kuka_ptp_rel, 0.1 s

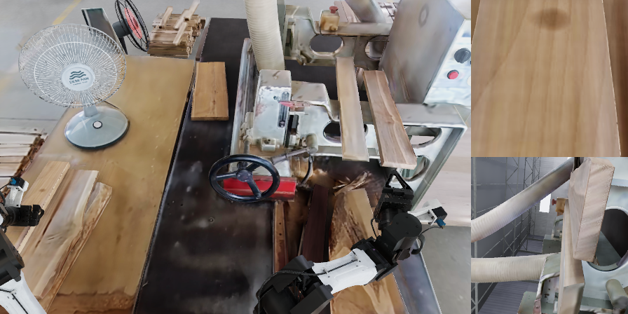R joints -57 117 90 35 -48 90, 419 -586 334, 99 -14 10, 8 -11 -99, 81. L joints 44 125 92 -23 23 35, 433 505 74, 64 8 -76, 4 -100 -7, 80. Camera -157 -225 1019, 68 5 -73, 7 -100 0

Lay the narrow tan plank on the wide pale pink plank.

R: PTP_REL {A1 -0.15, A2 0.64, A3 1.07, A4 -0.42, A5 -0.16, A6 -0.01}
R: GRIP(80.8)
L: PTP_REL {A1 -0.06, A2 0.03, A3 -0.03, A4 0.09, A5 -0.19, A6 0.06}
L: GRIP(58.9)
